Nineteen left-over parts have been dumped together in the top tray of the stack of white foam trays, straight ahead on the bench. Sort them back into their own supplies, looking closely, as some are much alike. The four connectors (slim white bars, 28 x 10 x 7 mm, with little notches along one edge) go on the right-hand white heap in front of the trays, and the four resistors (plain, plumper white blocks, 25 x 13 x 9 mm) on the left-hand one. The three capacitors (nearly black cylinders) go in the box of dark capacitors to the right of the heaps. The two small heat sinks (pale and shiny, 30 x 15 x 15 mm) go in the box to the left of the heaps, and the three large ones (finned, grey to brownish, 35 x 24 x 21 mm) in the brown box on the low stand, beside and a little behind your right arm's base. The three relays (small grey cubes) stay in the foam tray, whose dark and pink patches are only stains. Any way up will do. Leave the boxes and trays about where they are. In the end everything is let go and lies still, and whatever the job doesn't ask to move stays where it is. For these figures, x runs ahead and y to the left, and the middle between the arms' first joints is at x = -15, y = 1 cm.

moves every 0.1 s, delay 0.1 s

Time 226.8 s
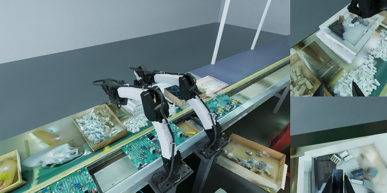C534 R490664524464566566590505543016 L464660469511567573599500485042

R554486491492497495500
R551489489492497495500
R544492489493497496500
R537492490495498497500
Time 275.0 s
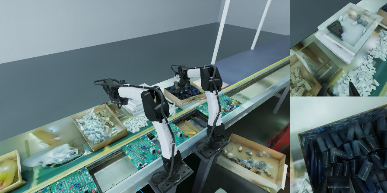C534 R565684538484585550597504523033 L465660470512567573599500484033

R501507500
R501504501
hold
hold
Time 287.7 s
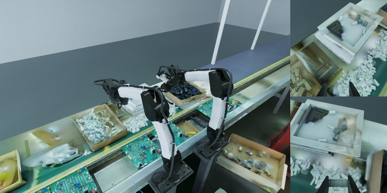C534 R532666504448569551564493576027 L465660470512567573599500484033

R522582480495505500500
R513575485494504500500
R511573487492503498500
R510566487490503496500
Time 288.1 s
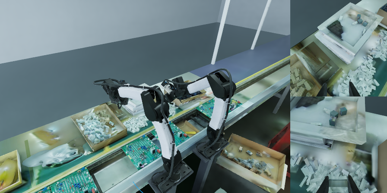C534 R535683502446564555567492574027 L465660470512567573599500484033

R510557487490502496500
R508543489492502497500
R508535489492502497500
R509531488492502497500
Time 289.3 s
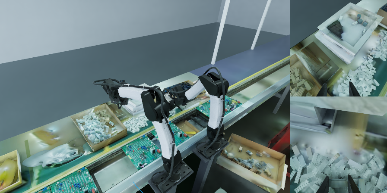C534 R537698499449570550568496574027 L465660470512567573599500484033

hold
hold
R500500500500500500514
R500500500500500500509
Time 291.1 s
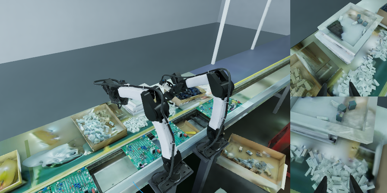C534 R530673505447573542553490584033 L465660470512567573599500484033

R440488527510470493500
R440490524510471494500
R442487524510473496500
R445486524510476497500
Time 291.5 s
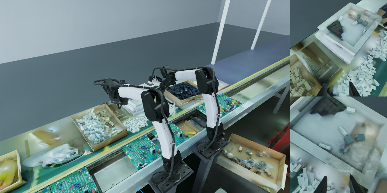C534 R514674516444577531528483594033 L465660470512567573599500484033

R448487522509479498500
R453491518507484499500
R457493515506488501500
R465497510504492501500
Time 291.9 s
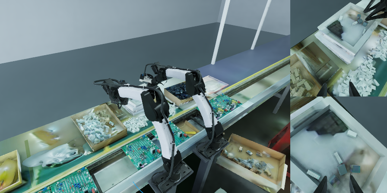C534 R500674524442577526514478597033 L465660470512567573599500484033

R471500507503494502500
R479502502503495501500
R484503499502495501500
R488500496502496501500
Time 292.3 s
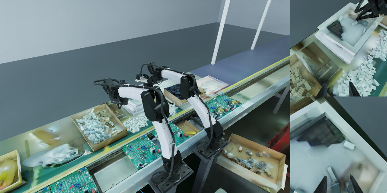C534 R495677528441577525512477597033 L465660470512567573599500484033

R490496495502496501500
R490494494502496501500
R490494494502496501500
R490494494502496501500
R491494494502496501500
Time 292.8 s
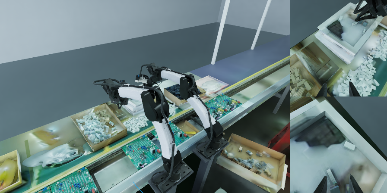C534 R494677528441577525511477597033 L465660470512567573599500484033

R492494496502496501500
R495495498
R498497500
hold
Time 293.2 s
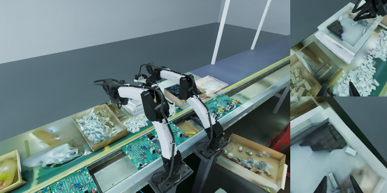C534 R492675527439575525508475596033 L465660470512567573599500484033

R501503499
R501502500
R501502500
hold
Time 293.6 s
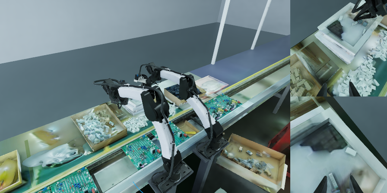C534 R492675527439575524508475597033 L465660470512567573599500484033

hold
hold
hold
R501507500499500498500
R502515501498500497500
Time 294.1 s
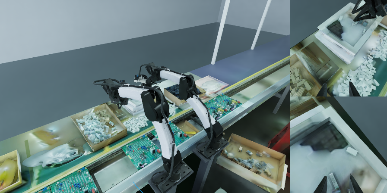C534 R492676526439576524508476597033 L465660470512567573599500484032

R502520501498500496500
R502523501498500495500
R501517501499500496500
R501510502
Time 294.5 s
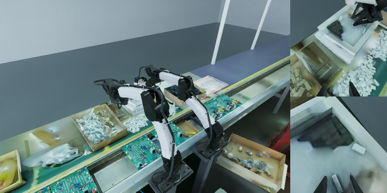C534 R493683526442579520506480598033 L465660470512567573599500484032

R501503502
R501500502
R501500502
R501500502
R501501502
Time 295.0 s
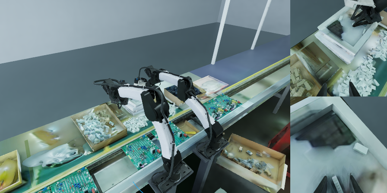C534 R493683526442579520506479598033 L465660470512567573599500484032

R501501502
R501501502
R501501502
R501501501
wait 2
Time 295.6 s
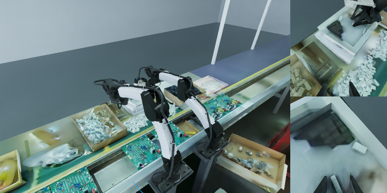C534 R493683527443580521506478597033 L465660470512567573599500484032

hold
hold
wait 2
R500500500500500500495
R500500500500500500495
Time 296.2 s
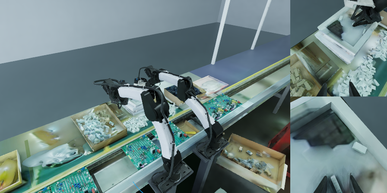C534 R493683527444580522506478597030 L465660470512567573599500484032

R500500500500500500490
R500500500500500500490
R500499500500500500490
R500499500500500500490
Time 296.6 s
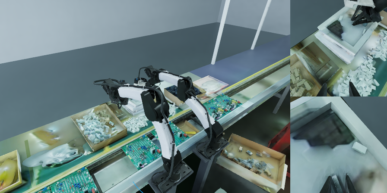C534 R493683527444580522506478597017 L465660470512567573599500484032

R500483500502500502491
R500467501505500504494
R500452500507500506500
R500437500509500507500
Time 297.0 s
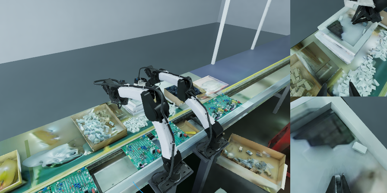C534 R493683527443580522506478597008 L465660470512567573599500484032

R501436499509500507500
R501440499509500507500
R504447498507501506500
R508453496505501504500
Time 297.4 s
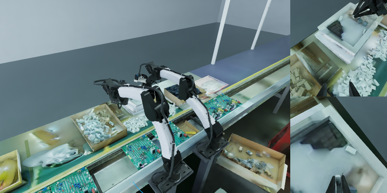C534 R493672527440576526507473596008 L465660470512567573599500484032

R518461491502502503500
R527468487500504501500
R535473485499505501500
R538476485498507501500
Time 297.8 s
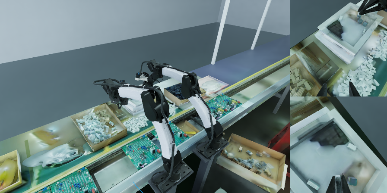C534 R497668521442578524507475597008 L465660470512567573599500484032

R539481489498508501500
R536485492498508501500
R527489495499507502500
R521490497500505502500
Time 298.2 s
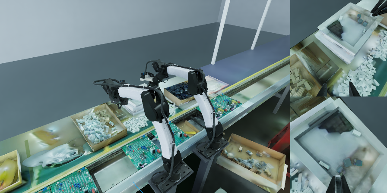C534 R507668517445580524511479597008 L465660470512567573599500484032

R514488499501504503500
R511485501501504503500
R509482502502504503500
R509480502502504503500
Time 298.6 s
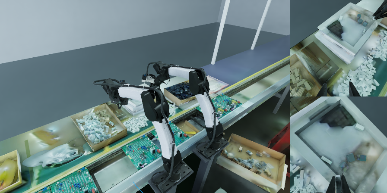C534 R508670516445580523511480597008 L465660470512567573599500484032

R509480502502504503500
R509480502502503503500
R507483503502503503500
R504490502501502502500
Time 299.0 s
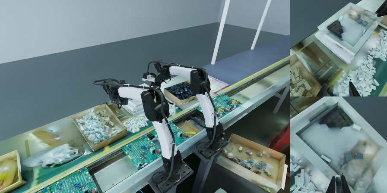C534 R510666516444579526514478597007 L465660470512567573599500484032

hold
R500504499
R500504499
R500503500
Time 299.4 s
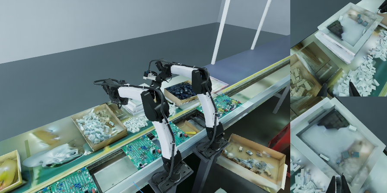C534 R511665516444578527516478596007 L465660470512567573599500484032

hold
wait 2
R504496498500500500495
R508492495500500500495
R520491489500502500495
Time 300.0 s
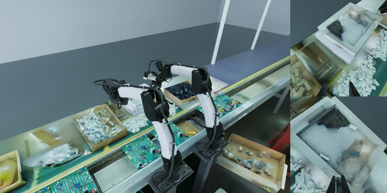C534 R511666516444579526516479597007 L465660470512567573599500484032

R529489483501503501505
R535489480501505501500
R538492479500506501500
R540500478498508500500
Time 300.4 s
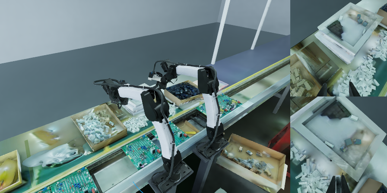C534 R523663510446579529521479596007 L465660470512567573599500484032

R541506478497509499500
R542524478496511499500
R544540478496513499500
R535559482495512498500
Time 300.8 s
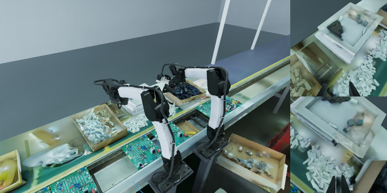C534 R537669502448579533531481593007 L465660470512567573599500484032

R524570488494510497500
R512563493495507497500
R507556496495505497500
R505547497495503497500
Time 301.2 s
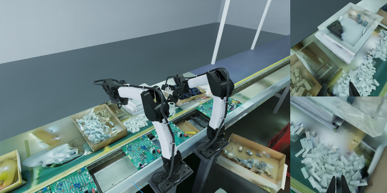C534 R541687500450579537538482591007 L465660470512567573599500484032

R504539497495502497500
R503528497496501497500
R503521498497501497500
R503517498497501497500
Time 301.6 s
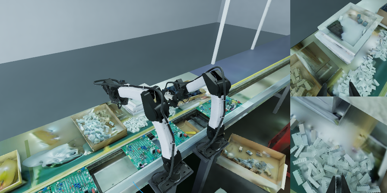C534 R542694500451580536539483591007 L465660470512567573599500484032

R503515498497501497500
R503514498497501498500
R502514498497501498500
R503514498497501498500
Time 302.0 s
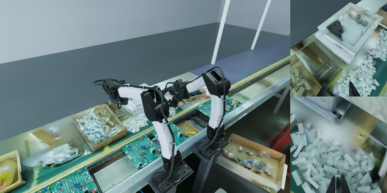C534 R542694500451579536539483591007 L465660470512567573599500484032

R503514498497501497500
R502511498497501498500
R502506499
R501503500
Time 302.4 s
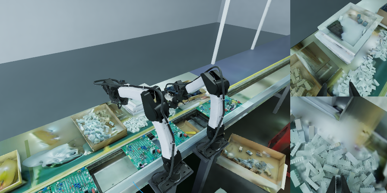C534 R542697499453581534539485591007 L465660470512567573599500484032

hold
hold
hold
hold
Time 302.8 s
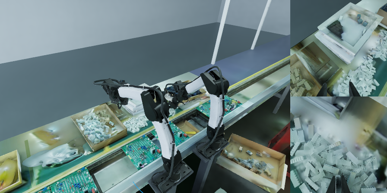C534 R542697499453581534540485591007 L465660470512567573599500484032

hold
R500499500500500500514
R500499500500500500509
hold
hold
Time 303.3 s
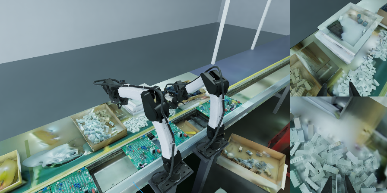C534 R543697499453581534540485591017 L465660470512567573599500484032

hold
hold
hold
R500486500
R499473500
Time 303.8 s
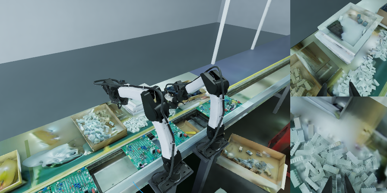C534 R543698498454583532539487591017 L465660470512567573599500484032

R496450505501506501500
R491426513503512503500
R476416521503518504524
R462419523501522503524
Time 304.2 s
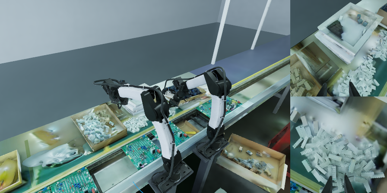C534 R544686498460587529548492587028 L465660470512567573599500484032

R446443523498523503512
R440467525495525502500
R443491523492524500500
R446497522493523499500
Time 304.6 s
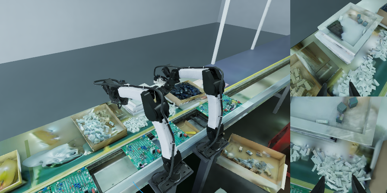C534 R526672504467589530565498576040 L465660470512567573599500484032

R450493522497519501500
R451489521499516502500
R455492518500511502500
R457496516502506502500
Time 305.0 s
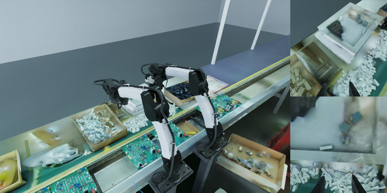C534 R511672510474592529576501565040 L465660470512567573599500484032

R464502511502502502500
R470505508
R478506505
R484505502503499501500
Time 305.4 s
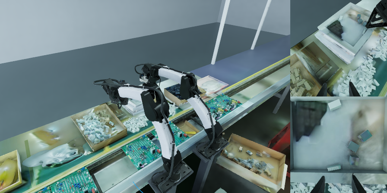C534 R503676514474592529578502563040 L465660470512567573599500484032

R489501500503499501500
R490497500503499501500
R491498498
R491498498
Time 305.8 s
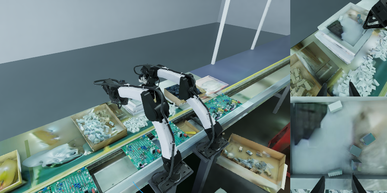C534 R502677514474592530578502562040 L465660470512567573599500484032

R491498498
R491498498
R492498499
R495497500
R498497502
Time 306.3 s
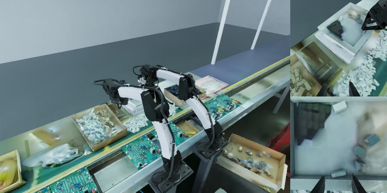C534 R500677513474592530577501563040 L465660470512567573599500484032

R499498502
R499499502
hold
hold
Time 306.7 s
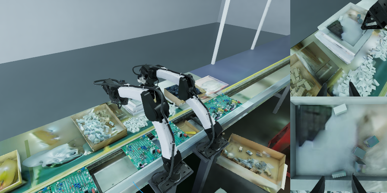C534 R500676514473591531577501563040 L465660470512567573599500484032

hold
R501507500499500499500
R502513500498500498500
R502519499497500497500
R503523499497500496500
R503520499497500497500
R503516498497500497500
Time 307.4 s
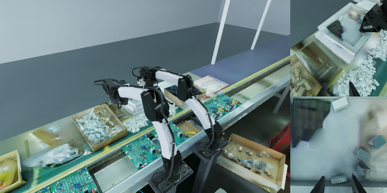C534 R500681514475592530577500563040 L465660470512567573599500484032

R504511497497500498500
R503509498
R503505498
R503505498
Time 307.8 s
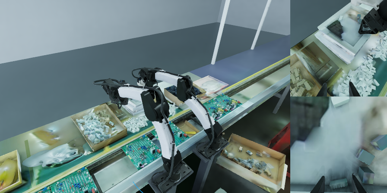C534 R500683514476593529577500563040 L465660470512567573599500484032

R503504498
R503503498
R503503498
R503503498
R503503498
R503503498
R503503498
R502503498
R501501499
